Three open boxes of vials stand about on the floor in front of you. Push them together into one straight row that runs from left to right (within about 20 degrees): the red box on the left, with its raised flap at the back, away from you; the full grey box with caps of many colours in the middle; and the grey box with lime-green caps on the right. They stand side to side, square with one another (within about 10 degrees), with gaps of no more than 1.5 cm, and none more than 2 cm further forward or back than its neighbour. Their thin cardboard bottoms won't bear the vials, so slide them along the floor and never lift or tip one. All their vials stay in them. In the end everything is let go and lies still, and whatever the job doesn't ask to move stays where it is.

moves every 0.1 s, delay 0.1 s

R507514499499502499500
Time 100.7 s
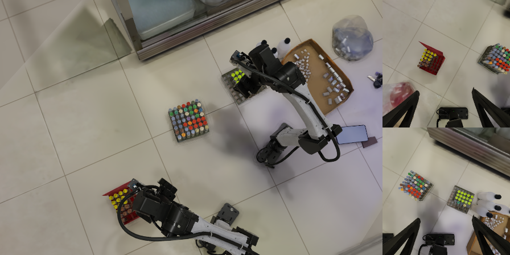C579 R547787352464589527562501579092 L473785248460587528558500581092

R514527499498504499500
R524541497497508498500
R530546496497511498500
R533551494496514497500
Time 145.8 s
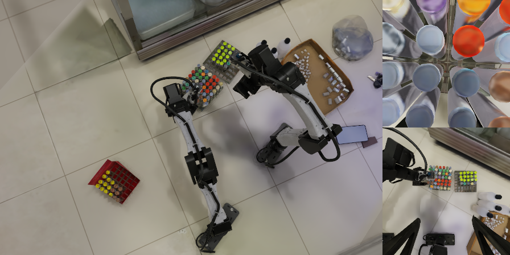C579 R547787351464589527561501579092 L501856342526589538580502441049

L526501507500499496500
L526501508500500496500
L526500510500500496500
L526500511500501496500
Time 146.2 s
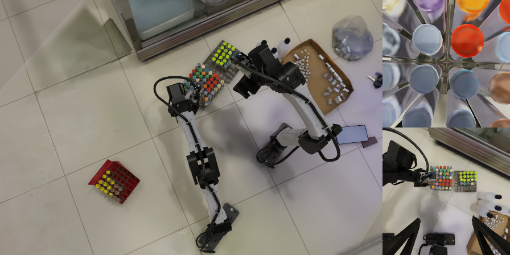C579 R547787351464589527561501579092 L503856343525589538583501444049

L524500510501501496500
L521500510501502497500
L519500509501502497500
L519500509501502497500
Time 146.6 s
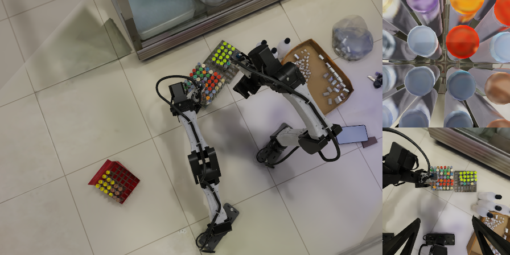C579 R547787351464589527561501579092 L504856343525589538583500444049

L519500509501502497500
L519500509501502497500
L516500508501502497500
L513501507501502497500
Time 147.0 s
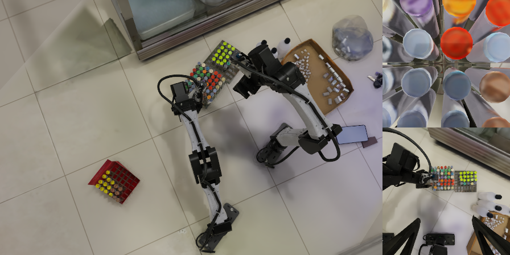C579 R547787351464589527561501579092 L506856344525589538583500444049

L509502506501501497500
L506503504
L505503504
L503504503
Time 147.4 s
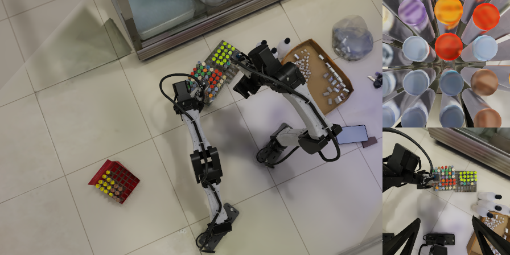C579 R547787351464589527561501579092 L508855345526588538583500444049

L503504503
L497503499500499498500
L491503496500497498500
L488500491500497498500
L485498485500497498500
L483485482
L482470480499497501500
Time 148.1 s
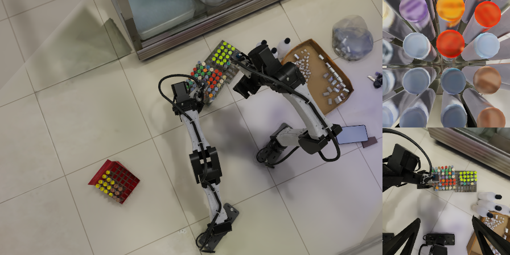C579 R547787351464589527561501579092 L508855345529587539583498444049

L480454481500497503500
L475446483501497505500
L472444488502497506500
L473446489502497506500
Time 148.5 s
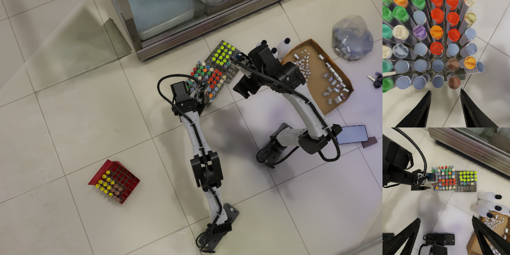C579 R547787351464589527561501579092 L510844341533587538582493444049

L462457472501498507500
L451467453499499508500
L439476436496499510500
L436486427493500511500
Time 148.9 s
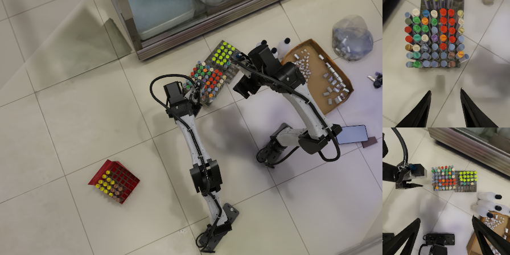C579 R547787351464589527561501579092 L505832337532586539583495445049

L439495423491502511494
L440501422490503512494
R503514508 L440503420489503514493
R507528516499500499500 L441503418488504514500
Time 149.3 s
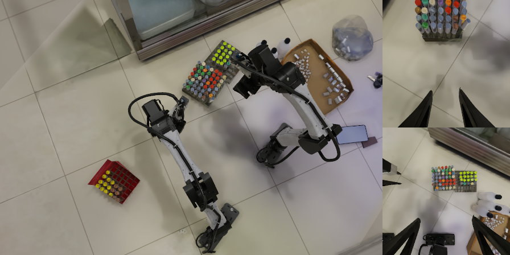C579 R547787352463589528562501579092 L487826315527589536584496446044

R513546524496499496493 L442503416486505514495
R514556526495497495493 L443505415486505514500
R514561528494495494490 L444507414485505514495
R514566528492494493494 L447508412484505512500
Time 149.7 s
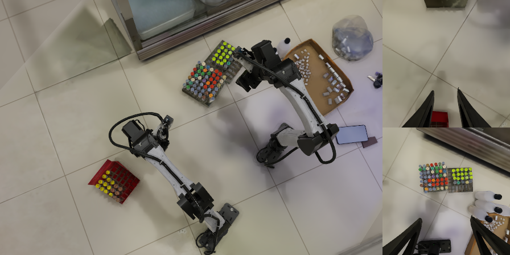C579 R552800362468590529565499576084 L471826295520594529584499446038

R514567529492494493491 L449510412484506511495
R514567529492494493494 L450511411484506510500
R512561525493494495494 L457514416485506509500
R511556521493495496500 L463516421486506507500
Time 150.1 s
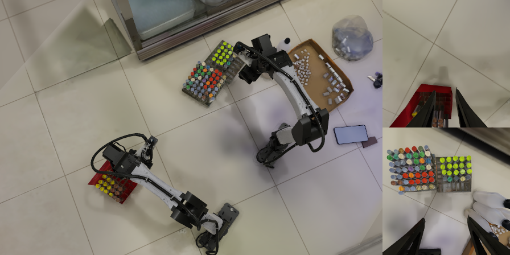C579 R557821374475594523564498577074 L454827274511597522584502446033

R509545515494495497500 L472519433487506504500
R507538512495496498500 L477520442488505504500
R504525505496496499500 L487520456489504502500
R501516499497497500500 L496518465489503499500
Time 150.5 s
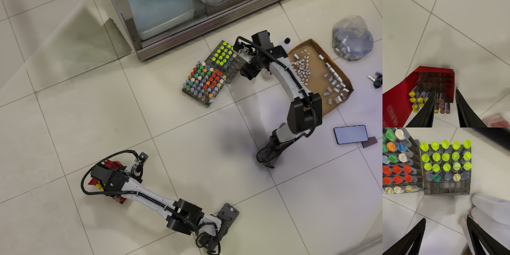C579 R561834381478596520563498578072 L445829260506598518582505444033

R499510497497497501500 L500514471490502498500
R499508496497498501500 L500514473490501498500
R499508496497498501500 L500514473490501498500
R498508496497498501500 L500514473490500498500
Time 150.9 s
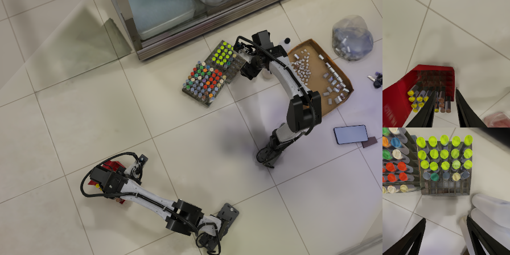C579 R561835381479596519562498578072 L444830259506598518581506442033

R498507497497499501500 L500512476491500498500
R499505498 L500509484493500499500
R499502499 L501506491496501499500
L502504495
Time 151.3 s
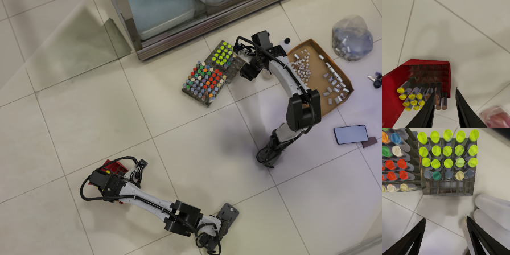C579 R561837380478596517561500579072 L443832254506599511581502442033

L502502498
L501500499
hold
hold
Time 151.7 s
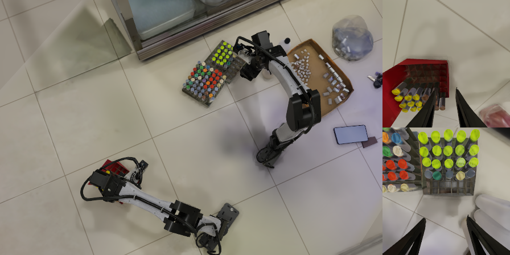C579 R561837380477596516561501579072 L444833253507599509581500441033

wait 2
R500510500
R500520500
R501529498
R501532497
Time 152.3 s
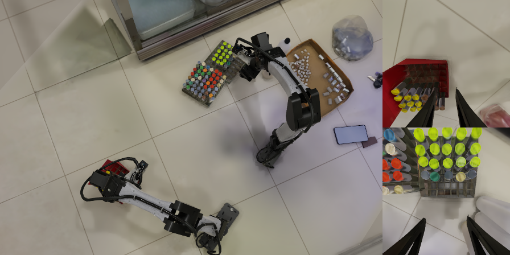C579 R560841381477596518561500579072 L444833252507599509581500441033

R501530497
R501528497
R501523497
R501519498
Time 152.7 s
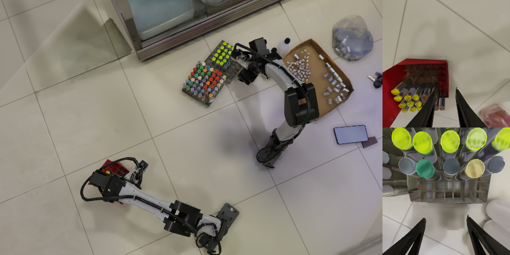C579 R560852381477596517561501579072 L444833252507599509581500441033

R499513500
R496509502
R491504506
R487501509
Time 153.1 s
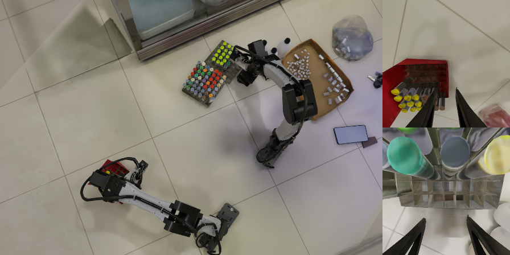C579 R560856381477596517561501579072 L444833252507599509581500441033

R483496515501499500500
R478489523504499500500
R478486525504499500500
R480488521503499500500
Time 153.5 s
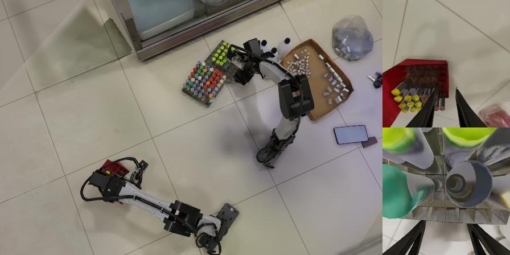C579 R557859383478597514560502580072 L444833253507599509581500441033

R483489518504499501500
R486489514504499501500
R496485506504499502500
R505481500504499502500
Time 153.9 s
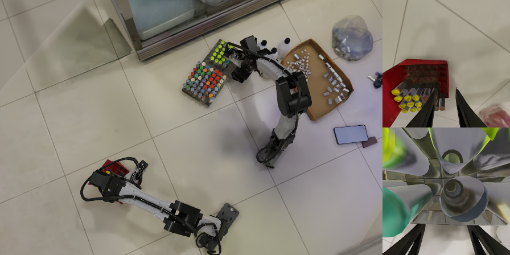C579 R555859385479597513560502580072 L444833253507599509581500441033

R508466497504499502500
R509452493504499502500
R506438499505499502500
R501430506506499502500
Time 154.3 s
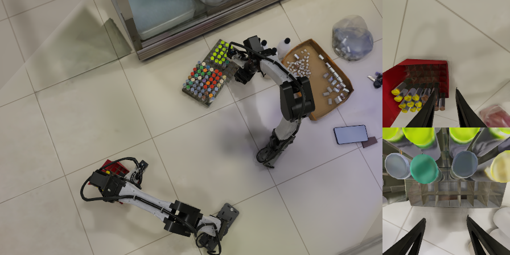C579 R558853380480597510559504580072 L444833253507599509581500441033

R493425503509499504500
R488425492511500506500
R485425480511501507505
R481424474511502508505
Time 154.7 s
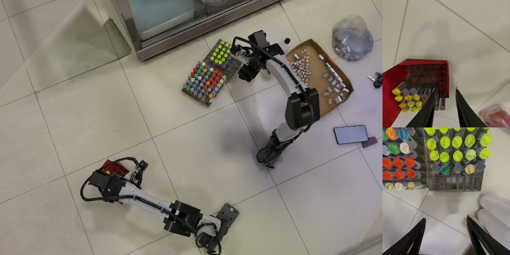C579 R559835376479597512559503581072 L444833253507599510581500441033

R480423472511503509509
R481424470510503510506
R482425470509504510508
R483426468509504510506
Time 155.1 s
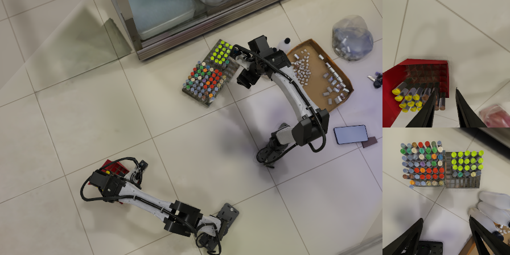C579 R553814365473595517558502581082 L444833253507599510581500441033

R485432471508505509506 L500490501
R488437474508505508500 L501479501499499500500
R492448480507505506500 L499493502
R495455484506505505500 L498514502
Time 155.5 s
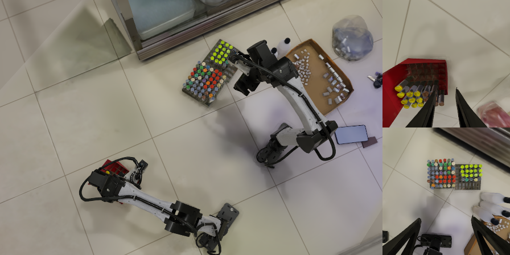C579 R548796355466592521558503581089 L444829252508599509581499441033

R499468491505505504500 L501519501
R501477497505505503500 L506514499
R503485499505504501500 L505507499
R503485499505503501500 L504506500
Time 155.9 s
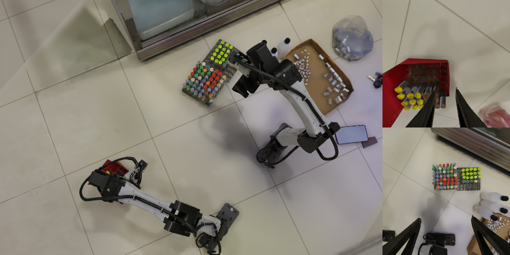C579 R546790352464591522560504580089 L444831253507599510581500441033

R503485499505502501500 L504506500
R504485499505502502500 L503503500
R503488499504502502500 L502501499
R502492499503501501500
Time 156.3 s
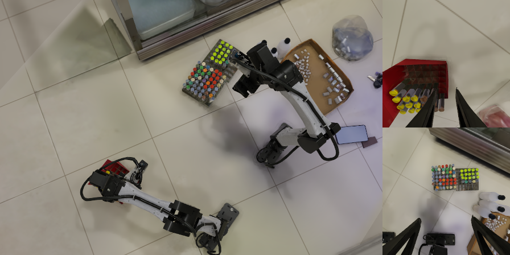C579 R546788352464590525561502579089 L444833252508599509581498442033

R501496499
L499498500
L499498499
L499498500
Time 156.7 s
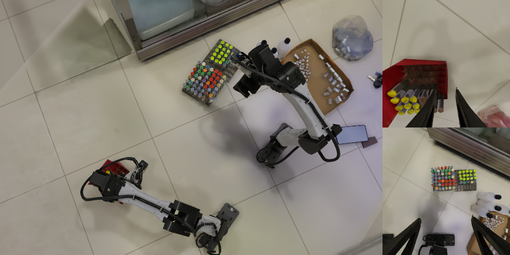C579 R547787352464589527562501579089 L444834252508599509582498442033

L500498500
L500498500
L500498500
L500498500
L500498500
L500498500
L500498500
L500498500
L500498500
L500498500
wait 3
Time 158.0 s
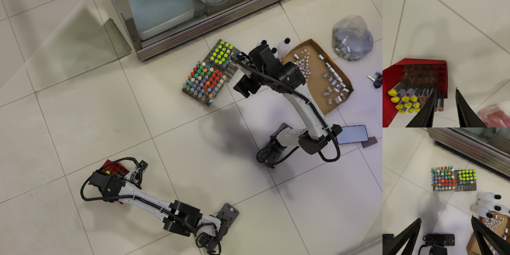C579 R547787352464589527562501579089 L444833252508599508582498442033

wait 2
L501508500
L503517500
L504524499
L505528499499499498500
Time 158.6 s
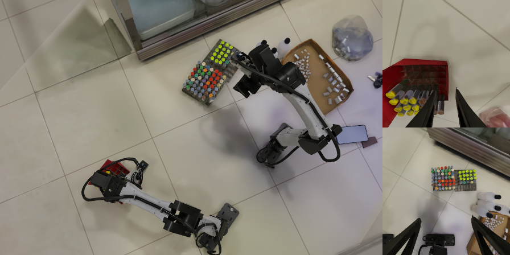C579 R547787352464589527562501579089 L444835252506599509582500442033

L504526500
L503525500
L503521500
L503519500
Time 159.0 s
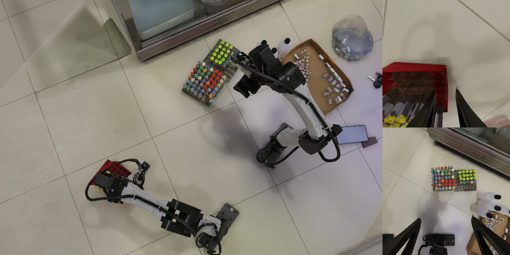C579 R547787352464589527562501579089 L445843252506599509582500442033

L503516500
L503515500
L502513500
L502511500
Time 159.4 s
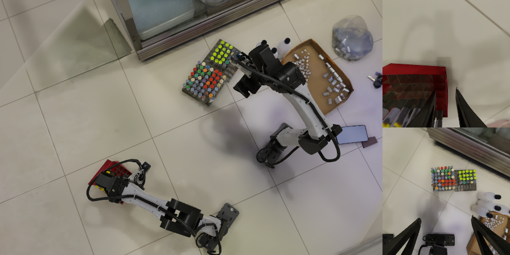C579 R547787352464589527562501579089 L445846252506599509582501442033

L502511500
L502511500
L502511500499499497495
L503511500499499497495
L503510500499499497493
L502507500499500498493
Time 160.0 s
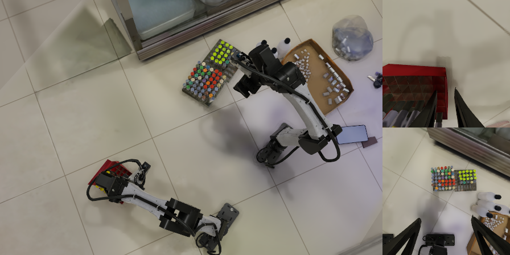C579 R547787352464589527562501579089 L445846252506599509582500442028

L501503501500500499493
L500502500500500500493
L500501500500500500493
L501501499500500499493
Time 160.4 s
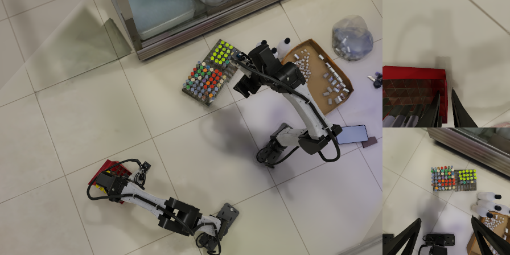C579 R547787352464589527562501579089 L445848252507599509582499443019

L501501499500500499493
L501501499500500500495
L500501499500500500495
L501501498499500499495
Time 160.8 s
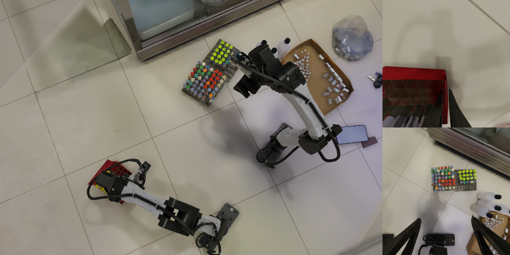C579 R547787352464589527562501579089 L445848252507599509582499443009

L499499499500500500495
hold
hold
hold
L499499500500500500506
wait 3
L503499508
L508499516
L514499526
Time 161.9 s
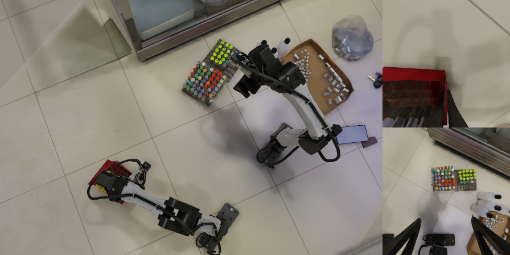C579 R547787352464589527562501579089 L445848252507599509582499443004

L520499537
L528498544
L533500545503501499500
L529502535503501499500
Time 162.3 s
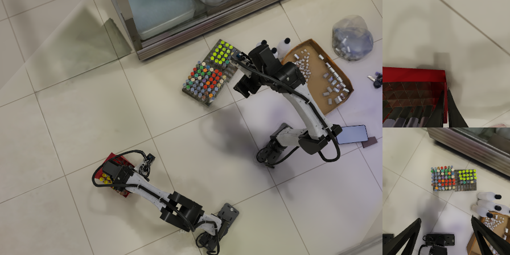C579 R547787352464589527562501579089 L449848259506600506582498443004

L532503534504500498500
L538500538505501496500
L538499536505502495500
L543500539506502494500
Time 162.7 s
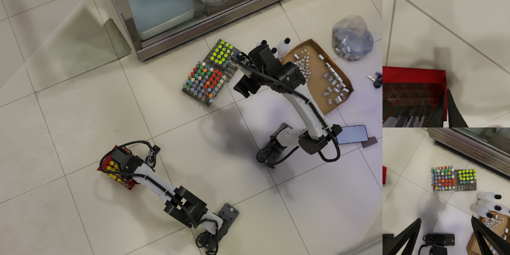C579 R547787352464589527562501579089 L455848269502600503583500444004

L543502540507502495500
L538503534506501495500
L542505537506502493500
L546506540506502493500
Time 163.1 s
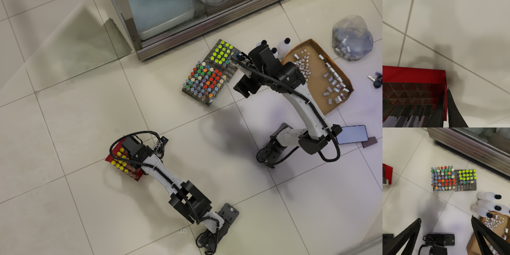C579 R547787352464589527562501579089 L461848277501600503583501444004

L541507535506502492500
L542509536506501492500
L543506537505501492500
L539505532505501492500
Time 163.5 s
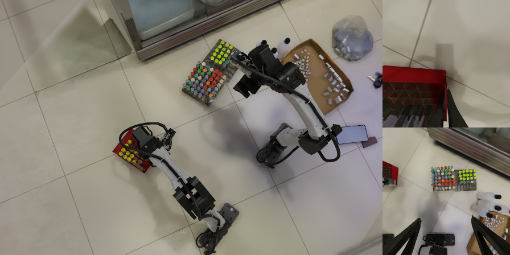C579 R547787352464589527562501579089 L468849286499600504583503444004

L542504536505502491500
L543506538505501491500
L547503542505501491500
L552505543505502491500
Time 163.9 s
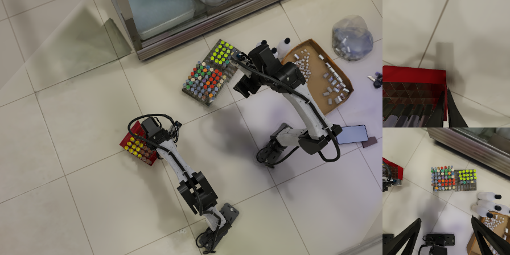C579 R547787352464589527562501579089 L474849292499600504584503445004

L553506541505501491500
L552508538504501491500
L551508537504500491500
L551507536503500491500
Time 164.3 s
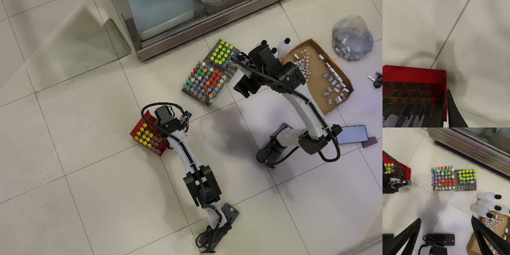C579 R547787352464589527562501579089 L484849303498600505584504445004

L552506535503501490500
L553506534503501490500
L553506534503501490500
L552505533502501490500
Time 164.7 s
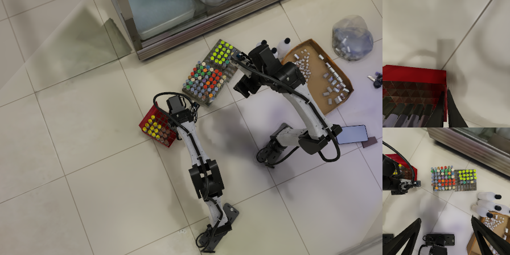C579 R547787352464589527562501579089 L493849314497600506585506447003

L552506533502501490500
L552508533503501490500
L552508532503502490500
L552509531502502490500
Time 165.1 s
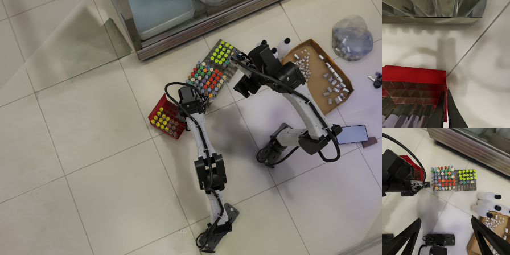C579 R547787352464589527562501579089 L501849322497600506585506448003

L553507529502503489500
L553506530503503490500
L550508523502504489500
L544506518501503489500
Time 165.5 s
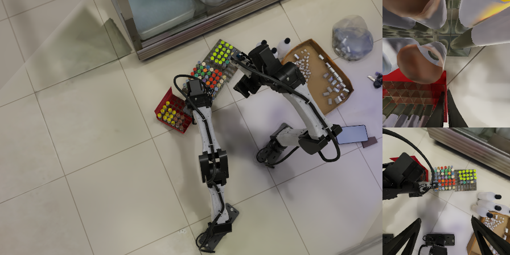C579 R547787352464589527562501579089 L508849329496600507586507449004

L538508515501503490500
L537507513501503490500
L536506512501504490500
L536508512501504490500
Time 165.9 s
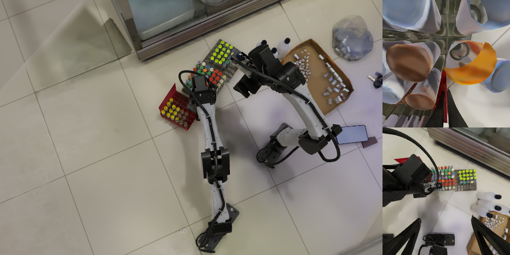C579 R547787352464589527562501579089 L512849333497600507586506450003

L536507511501504490500
L536506511501504490500
L536504510500505490500
L534504509500505491500
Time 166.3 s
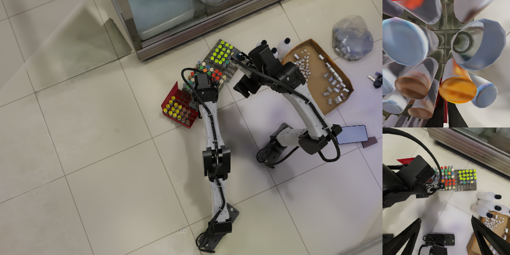C579 R547787352464589527562501579089 L514849335497600507586506450003

L531504507501505491500
L530504506502505491500
L531504506502505491500
L530504505501505491500
